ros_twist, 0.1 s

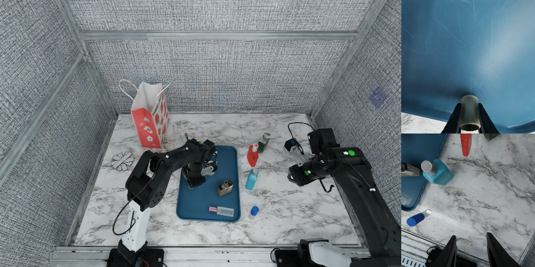R 238 -267 215, 30 14 -94, 42 -91 0, 36. L 291 111 28, -9 15 -98, -87 -50 0, 21. Camera -119 58 896, 63 1 -78, 1 -100 -1

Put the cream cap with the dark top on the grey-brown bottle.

right_twist: {linear: {x: 0.000, y: 0.000, z: 0.000}, angular: {x: 0.00, y: 0.00, z: 0.00}}
right_gripper: {position: 0.037}
left_twist: {linear: {x: -0.007, y: -0.019, z: 0.067}, angular: {x: -0.29, y: -0.11, z: 0.19}}
left_gripper: {position: 0.000}
